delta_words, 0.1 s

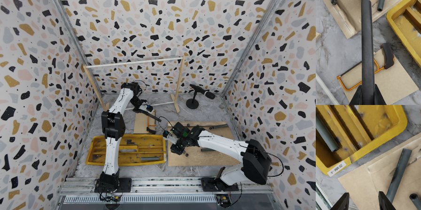R 112 796 311, -31 95 8, 51 10 85, 39. L -66 737 535, 52 84 -13, -52 20 -83, 14. Camera 894, 1 77 64, 100 -1 0

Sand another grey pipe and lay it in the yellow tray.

R right 33 up 2 away 12 tipaway 2 cw 9 tipright 3 open 4 L right 0 close 14
